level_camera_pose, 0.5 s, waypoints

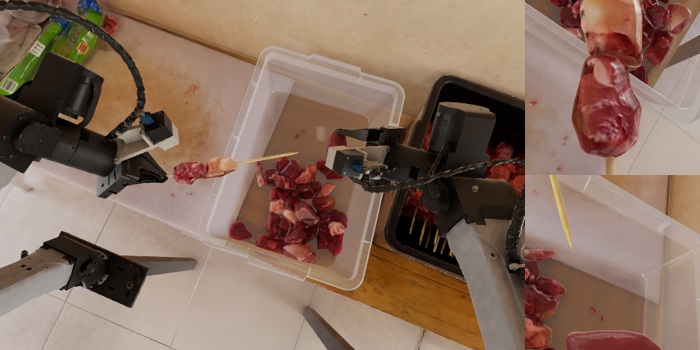R 135 544 189, -69 55 46, 14 -52 84, 44. L -169 540 134, 62 78 -12, 22 -31 -93, 3. Camera 742, 0 97 24, 100 0 0
R534636297431555546514448584044 L458635283562578488522469407003

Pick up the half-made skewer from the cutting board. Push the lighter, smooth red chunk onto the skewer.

R533631297429552548513443581030 L460631285567574491517473405000
